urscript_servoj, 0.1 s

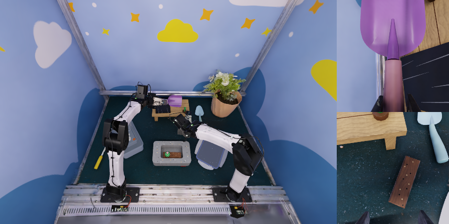R joints 44 103 76 -37 29 46, 361 -72 114, 61 -11 -78, -17 -99 1, 51. L joints -12 121 102 -18 28 86, 551 104 181, 58 -60 -55, -65 6 -76, 23. Camera -121 65 880, 63 -2 -78, -1 -100 2
servoj([0.7679, 1.8060, 1.3262, -0.6485, 0.5112, 0.8062]) # right
rq_move(115) # right
servoj([-0.2088, 2.1136, 1.7737, -0.3122, 0.4885, 1.5068]) # left
rq_move(191) # left

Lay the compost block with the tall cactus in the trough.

servoj([0.7581, 1.9310, 1.4242, -0.7409, 0.6502, 1.0638]) # right
rq_move(112) # right
rq_move(221) # left
